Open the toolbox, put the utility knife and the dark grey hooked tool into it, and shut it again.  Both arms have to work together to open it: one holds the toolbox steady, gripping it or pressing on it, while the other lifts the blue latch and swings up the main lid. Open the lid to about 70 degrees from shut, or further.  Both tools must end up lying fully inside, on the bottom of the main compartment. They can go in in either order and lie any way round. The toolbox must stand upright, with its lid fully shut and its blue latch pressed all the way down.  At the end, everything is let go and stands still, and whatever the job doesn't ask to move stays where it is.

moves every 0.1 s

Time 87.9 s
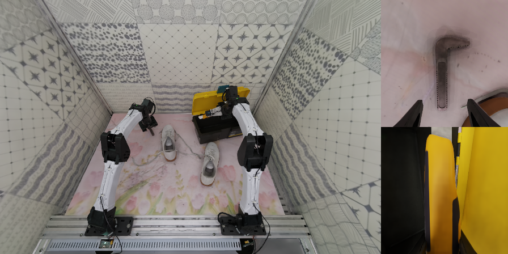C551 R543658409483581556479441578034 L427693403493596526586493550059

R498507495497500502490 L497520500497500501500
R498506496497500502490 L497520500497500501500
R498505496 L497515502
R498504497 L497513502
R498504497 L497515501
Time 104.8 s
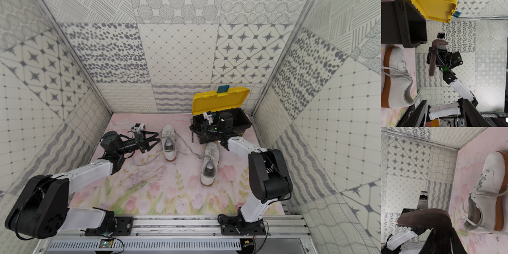C551 R499646369406519527524596517018 L459639346593500536500400498047

R524497498520488481490 L498516497493500502500
R524501497519487481490 L498516498493499502500
R523505497517487481490 L497516499493499502500
R524510497515487481490 L497516499493499502500
R524511496514487481490 L497516499493499502500
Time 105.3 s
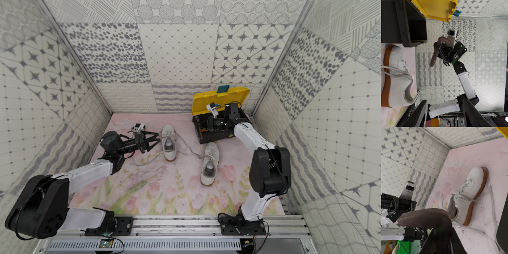C551 R508645373409535522542580544018 L459639346593500536500400498047

R525510496515487481490 L498516499493499502500
R526508497515488480490 L498516499493499502500
R527508497515488480490 L498514499494499502500
R527507497514489480490 L498513499494499502500
R528507498514489480490 L498512499494499502500
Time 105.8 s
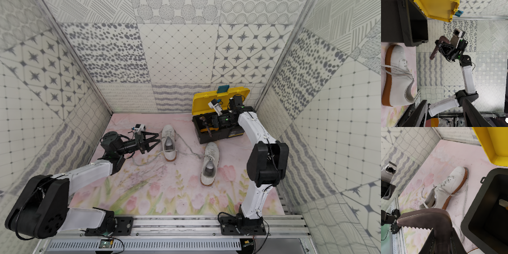C551 R517646376417552521551556565018 L459640346593501536501400500047

R528507498513489480490 L498512499495499502500
R528507500513489480490 L498511500495499502500
R529507500512489480490 L498511500495499502500
R529507500512489480490 L498511500495499502500
R530506501512489480490 L498511500495499501500
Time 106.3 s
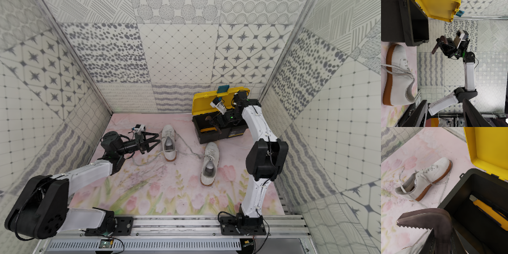C551 R527647380429567524553528580018 L459640346593501536501400500047

R530505501511489480490 L498510500495499501500
R531505502511489479490 L498510500495499501500
R531505502510489479490 L498510500495499501500
R531506501510489479490 L498510500495499501500
R532506502510489479490 L498510500495499501500
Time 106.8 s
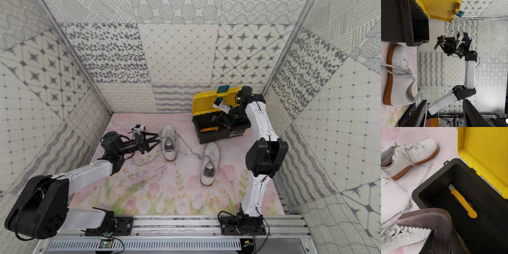C551 R538648384445578529545499589018 L459641346593502536501400501047

R532506503510489478490 L499509500496499501500
R533505504510489478490 L499507500497500501500
R533505505510490478490 L500504500
R533504505510490478490 L500503500
R534504507511490478490 L500502500
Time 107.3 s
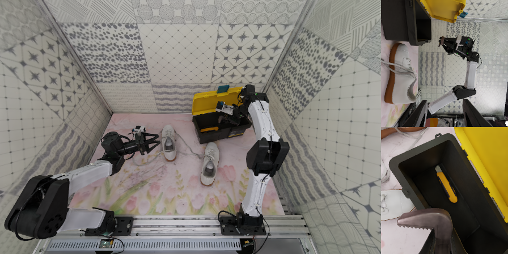C551 R548649387462586535530476592018 L459642346593503536502400504047

R532503512512490478490 L500502500
R530503516513490478490
R525507522514490478490
R521511527514490478490
R516513533515490479490
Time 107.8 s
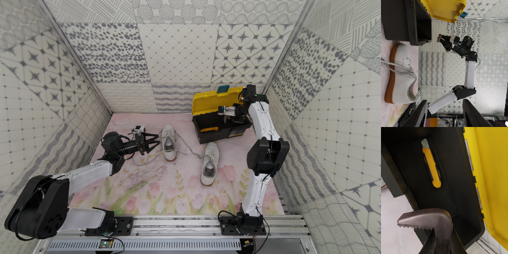C551 R557652395479587545510456589018 L458642346593503536502400504047

R511512537515491480490
R506511531511493485490
R503512528509494487490
R503510524508495489490
R504507522508496490490
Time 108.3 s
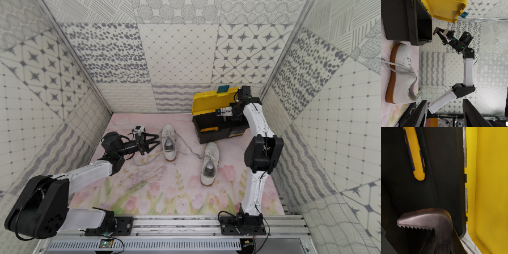C551 R558657405488583554493445583018 L458642346593504536502400504047

R503505517507497492490
R502505515505497494490
R502505513504498494490
R502505513504498495490
R502502513505498495490
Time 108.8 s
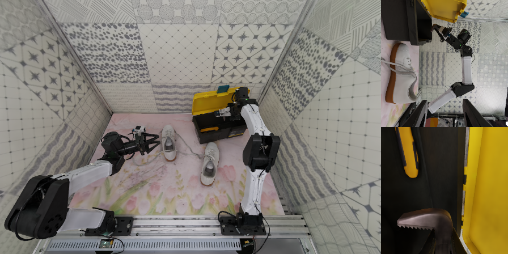C551 R558660409491581557486442580018 L458642346593504536502400504047

R501498511505499496490
R502498511505499496490
R501500511504499496490
R501502509503499496490
R501501507503499497490
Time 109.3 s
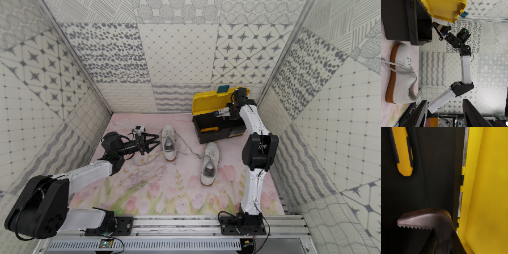C551 R558661412493580560482440578018 L458642346593504536502400504047

R502497505503500498490
R502495504503500498490
R502496503
R502497502
R502497502
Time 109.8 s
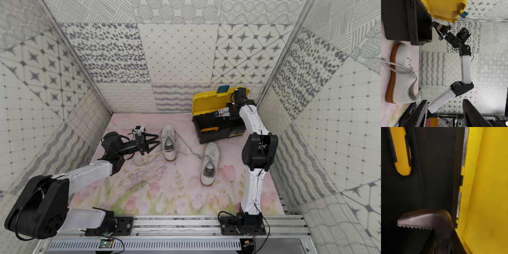C551 R558661413493579561482439577018 L458642346593504536502400504047

R502497502
R501497502
R502497502
R501497501
R501497501
R501497501
R501497501
R501497501
R501497501
R501497501
R500498501
hold
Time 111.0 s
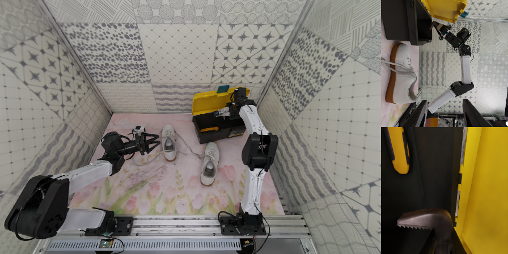C551 R559661413494579561481439577018 L458642346593504536502400504047

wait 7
R500506501498500501490
R499512502497499502490
R500526505494498504490
R500539508491496505490
R501548507489496507490
